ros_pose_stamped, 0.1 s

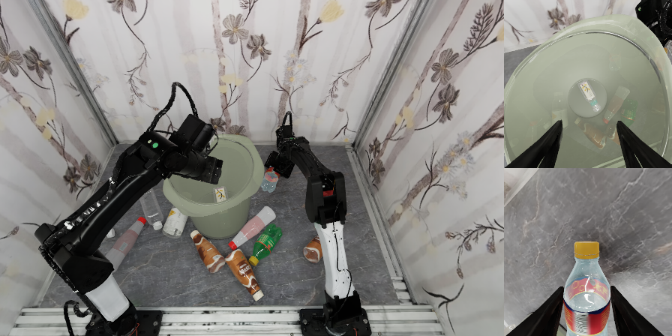R 549 -164 45, 31 20 -93, -35 -88 -31, 58. L 337 73 301, 51 -19 -84, -29 -96 4, 71. Camera -128 -40 869, 64 -3 -77, -1 -100 2
right_pose: {position: {x: 0.5494, y: -0.1642, z: 0.0447}, orientation: {x: -0.962, y: 0.200, z: -0.133, w: 0.133}}
right_gripper: {position: 0.0579}
left_pose: {position: {x: 0.3375, y: 0.0727, z: 0.3012}, orientation: {x: 0.949, y: -0.137, z: 0.278, w: 0.061}}
left_gripper: {position: 0.0706}

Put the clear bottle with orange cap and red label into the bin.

right_pose: {position: {x: 0.5327, y: -0.1711, z: 0.0669}, orientation: {x: -0.966, y: 0.195, z: -0.109, w: 0.130}}
right_gripper: {position: 0.0169}
left_pose: {position: {x: 0.3134, y: 0.0950, z: 0.3274}, orientation: {x: 0.934, y: -0.175, z: 0.308, w: 0.042}}
left_gripper: {position: 0.0714}
